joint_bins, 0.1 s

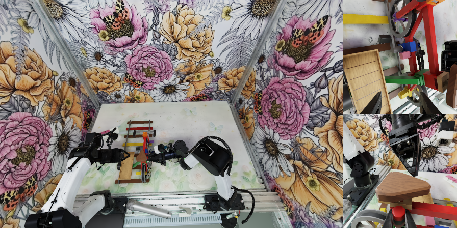R joints 45 116 39 80 -55 2, 200 93 148, -18 98 2, 98 18 2, 14. L joints 6 61 45 -58 39 7, 213 219 157, 29 -60 -74, -20 -80 57, 47. Camera -98 -26 885, 63 -1 -77, -3 -100 0

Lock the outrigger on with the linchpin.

128 128 128 128 127 128 0 128 128 128 128 128 128 130
